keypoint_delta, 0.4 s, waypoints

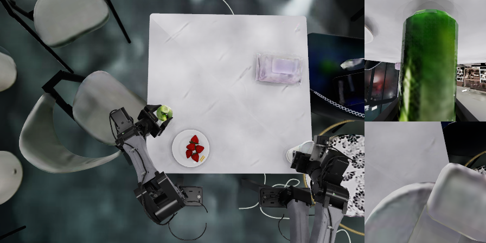R 453 1010 11, 10 87 48, 98 0 -20, 79. L -80 1022 172, 63 56 54, -67 3 74, 64. Camera 1136, -1 99 14, 100 1 0

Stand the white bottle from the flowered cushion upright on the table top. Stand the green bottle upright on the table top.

R501514500546488510465489522 L503519497536478480481481540
